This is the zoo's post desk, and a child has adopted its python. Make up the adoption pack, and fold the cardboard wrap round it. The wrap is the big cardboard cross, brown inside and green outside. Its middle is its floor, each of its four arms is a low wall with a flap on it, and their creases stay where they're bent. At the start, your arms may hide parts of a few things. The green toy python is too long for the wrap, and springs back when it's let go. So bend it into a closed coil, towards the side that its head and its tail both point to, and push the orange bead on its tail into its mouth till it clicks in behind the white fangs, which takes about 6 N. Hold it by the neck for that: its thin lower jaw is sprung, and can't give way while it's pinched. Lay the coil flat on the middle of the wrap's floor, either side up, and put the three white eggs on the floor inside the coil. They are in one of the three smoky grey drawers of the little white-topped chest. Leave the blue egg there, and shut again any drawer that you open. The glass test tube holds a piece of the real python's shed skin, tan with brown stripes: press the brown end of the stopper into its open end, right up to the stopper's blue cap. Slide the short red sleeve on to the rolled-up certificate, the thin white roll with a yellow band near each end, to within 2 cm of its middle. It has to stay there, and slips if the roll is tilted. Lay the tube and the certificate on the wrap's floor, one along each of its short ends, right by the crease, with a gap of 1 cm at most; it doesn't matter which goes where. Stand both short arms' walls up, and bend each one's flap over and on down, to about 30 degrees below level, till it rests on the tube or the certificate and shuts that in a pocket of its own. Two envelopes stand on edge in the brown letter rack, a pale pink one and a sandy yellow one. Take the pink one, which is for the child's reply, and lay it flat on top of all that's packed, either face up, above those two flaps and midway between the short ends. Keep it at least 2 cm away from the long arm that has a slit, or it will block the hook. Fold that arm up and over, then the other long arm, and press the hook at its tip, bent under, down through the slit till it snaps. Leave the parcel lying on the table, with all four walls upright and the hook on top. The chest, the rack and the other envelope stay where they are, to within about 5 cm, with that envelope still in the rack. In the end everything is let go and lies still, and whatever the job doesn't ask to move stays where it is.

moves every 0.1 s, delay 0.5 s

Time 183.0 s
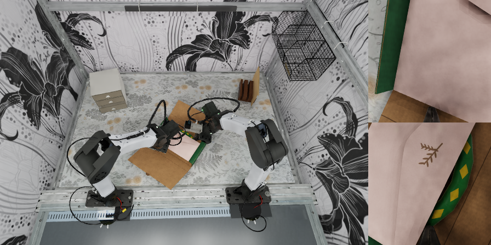C560 R521730359449586497510510599000 L474730350485594530593524474000

hold
hold
R502499501 L500498499
R503497503500501500500 L499497497501500499500
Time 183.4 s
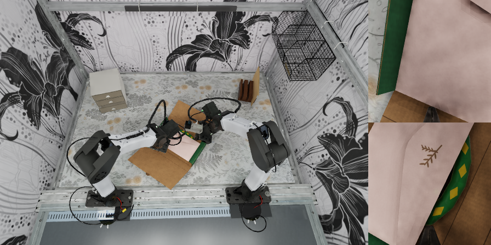C560 R522729358450586499511508599000 L474730351485594530593524473000

R506486506502502503500 L496486493504502497500
R507475509504504505500 L492475488507503496500
R511459521501508511500 L486458477511510497500
R513450532496511516500 L483447469515516499500
R516453550487516522500 L475445457517524506500
R516459561481519527500 L469448450518528512500
R518482564474520530500 L465460448519530516500
R519499562471520532500 L463470449521530518500
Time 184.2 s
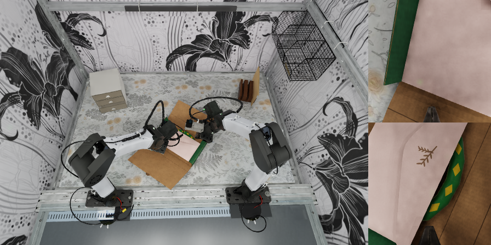C560 R523726360448586502514506599000 L472727349487594533594522473000

R515513556472518531500 L464484454521528518500
R512520553474516529500 L466490459521526517500
R501523532479510523500 L474495467522524515500
R492524515482506517500 L481495473523523513500
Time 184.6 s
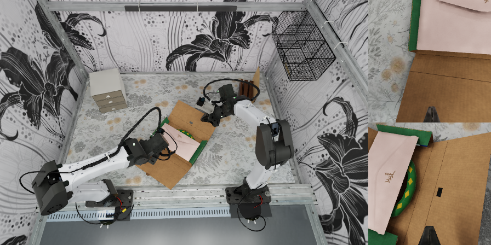C560 R528711377436576510528512595000 L470711336499587549587525457000

R488517500488502512500 L491497477525525511500
R488511496492499508500 L500497479526528509500
R490507496495498506500 L508502479527531508500
R493507496495498505500 L515506478526534507500
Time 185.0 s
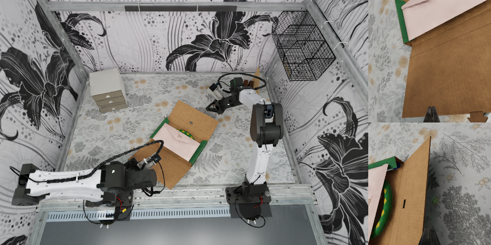C560 R536717397421561508542545579000 L465704317511578562560544433000

R496506497496499505500 L520512481524533506500
R497505498496499504500 L525516482521532505500
R497505498497499504500 L526517494515524502500
R497505498497499504500 L525518503511517500500
